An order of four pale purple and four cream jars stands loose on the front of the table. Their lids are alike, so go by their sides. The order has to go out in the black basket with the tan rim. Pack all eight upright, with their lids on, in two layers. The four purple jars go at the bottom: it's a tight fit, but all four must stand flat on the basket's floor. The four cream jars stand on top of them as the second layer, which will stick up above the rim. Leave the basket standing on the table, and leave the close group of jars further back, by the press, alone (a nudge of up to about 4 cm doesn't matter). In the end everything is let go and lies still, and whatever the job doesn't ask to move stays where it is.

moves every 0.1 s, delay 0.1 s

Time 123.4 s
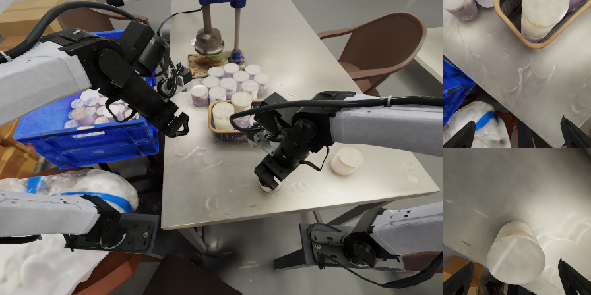C556 R533627306491599510573500568091 L467602330524593527575500434091

R501510498
R499509500500500500493
R498509502500500500493
R497509502
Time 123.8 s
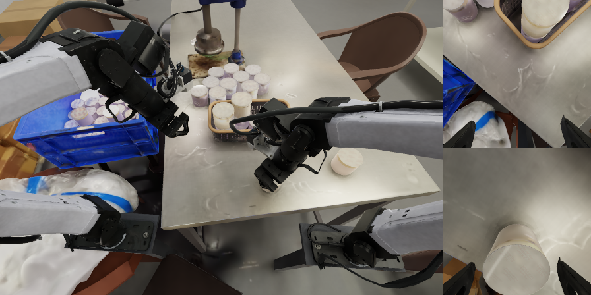C556 R533631306490599510573500568085 L467602330524593527575500434091

R499506501
R500503500
hold
hold
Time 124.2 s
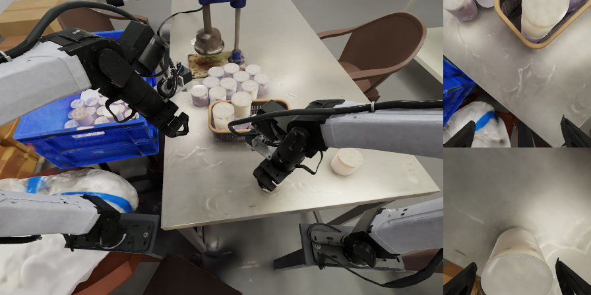C556 R533632307491599510573500568085 L467602330524593527575500434091

R495493505503501503473
R490484510505501505473
R491484510505500505488
R491485509505500505492
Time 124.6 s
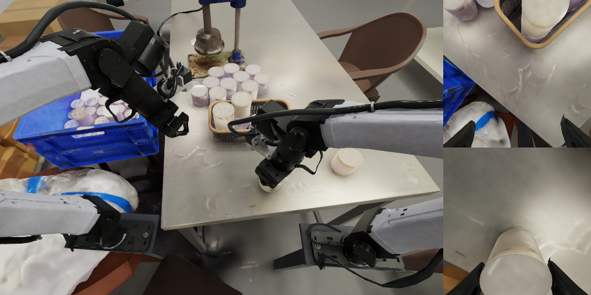C556 R532632307490599511574500568066 L467602330524593527575500434091

R491485509505500505492
R492485508504500505492
R491478509507500507490
R490471511509500509490
R491457512507502507490
R493447512504504505490
